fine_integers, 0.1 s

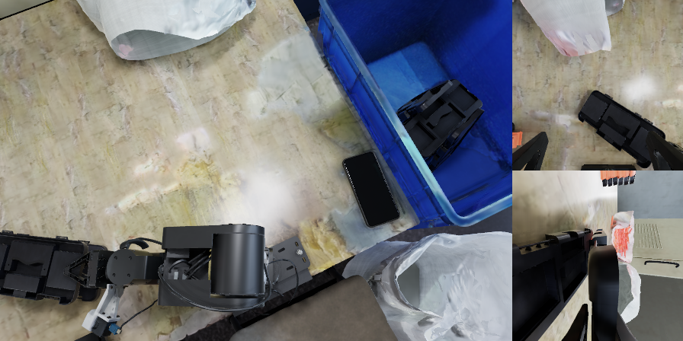R 152 107 90, 39 88 -27, 14 23 96, 21. L 268 261 309, 46 0 -89, 1 -100 0, 95. Camera -5 -204 858, 24 -11 -96, -42 -91 0
15162,10718,9007,5234,22699,17424,2082,26816,26135,30939,30525,83,7416,9460

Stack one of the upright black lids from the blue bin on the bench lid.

15166,10730,9045,5230,22682,17443,0,26815,26135,30944,30524,83,7418,9460
